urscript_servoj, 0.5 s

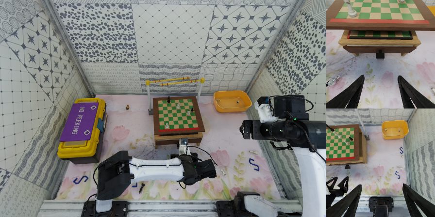R joints -1 65 96 -87 0 -1, 228 -307 348, 54 0 -84, 0 -100 0, 84. L joints -78 109 81 -49 -49 -73, 212 -50 137, 74 2 -67, 4 -100 1, 70. Camera -99 49 879, 63 -1 -78, 0 -100 1
servoj([-0.0199, 1.1327, 1.6835, -1.5204, -0.0052, -0.0138]) # right
rq_move(0) # right
servoj([-1.3595, 1.9000, 1.4169, -0.8598, -0.8609, -1.2819]) # left
rq_move(44) # left

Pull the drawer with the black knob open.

servoj([-1.2452, 1.9773, 1.3522, -0.5817, -0.8615, -1.1236]) # left
